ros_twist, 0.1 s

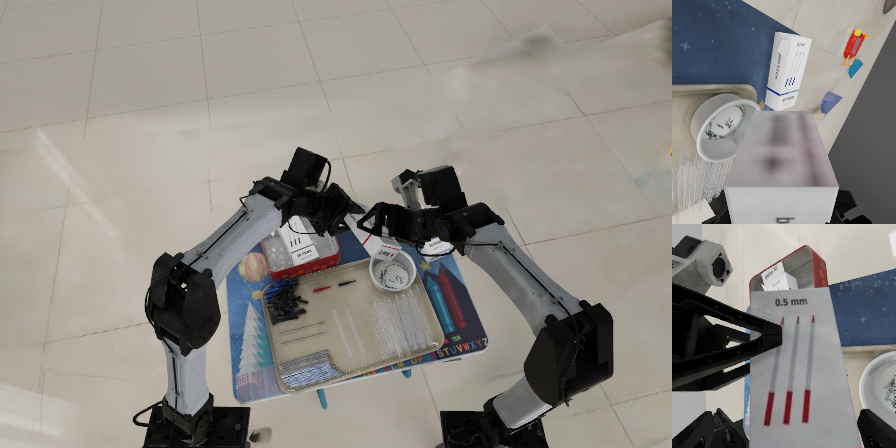R 362 -65 225, 32 68 -66, 18 -73 -66, 95. L 402 -18 207, 20 -72 -66, 44 -54 72, 41. Camera -124 13 966, 56 1 -83, 2 -100 0

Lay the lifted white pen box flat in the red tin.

right_twist: {linear: {x: 0.005, y: -0.002, z: -0.003}, angular: {x: 0.00, y: 0.00, z: 0.00}}
right_gripper: {position: 0.095}
left_twist: {linear: {x: -0.006, y: -0.003, z: 0.002}, angular: {x: 0.00, y: 0.00, z: 0.00}}
left_gripper: {position: 0.000}
